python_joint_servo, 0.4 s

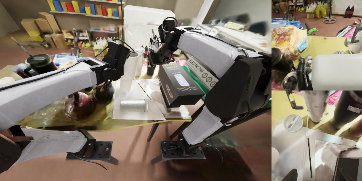R joints 15 94 93 -52 -4 -6, 414 -105 248, 54 22 -81, 37 -93 -1, 62. L joints -35 72 61 -28 -44 -22, 352 132 266, 86 26 -45, 22 -97 -13, 15. Camera -80 9 567, 65 -1 -76, -1 -100 1
right.servo_j([0.260, 1.649, 1.628, -0.912, -0.066, -0.098])
right.gripper.move(0.062)
left.servo_j([-0.616, 1.261, 1.064, -0.483, -0.769, -0.380])
left.gripper.move(0.015)

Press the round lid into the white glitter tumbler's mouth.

right.servo_j([0.281, 1.665, 1.607, -0.875, -0.049, -0.081])
left.servo_j([-0.599, 0.960, 1.033, -0.503, -0.681, -0.325])
left.gripper.move(0.000)
